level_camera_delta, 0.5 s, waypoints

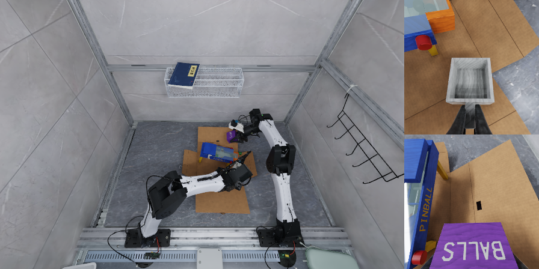R 189 786 630, -77 64 6, 10 3 99, 57. L 176 812 376, 30 81 50, 88 -2 -48, 10. Camera 889, 1 77 64, 100 -1 0

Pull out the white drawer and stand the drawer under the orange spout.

R499499501502499501490 L499512510505497502490
